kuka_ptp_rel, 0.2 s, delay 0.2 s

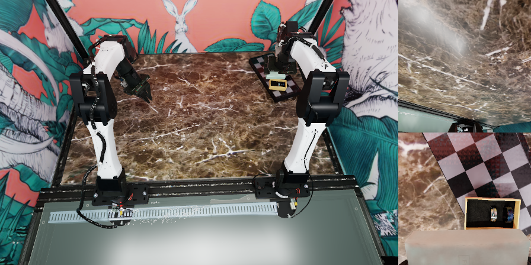R joints -2 115 102 -56 6 4, 466 -340 145, 34 -12 -93, -13 -99 8, 79. L joints -5 125 113 -92 25 -54, 356 202 127, -28 -40 -87, 80 -60 3, 16. Camera -182 27 844, 47 -3 -88, -5 -100 1

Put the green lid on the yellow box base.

R: PTP_REL {A1 -0.55, A2 0.25, A3 -2.63, A4 3.69, A5 0.11, A6 0.16}
R: GRIP(76.9)
L: GRIP(16.1)
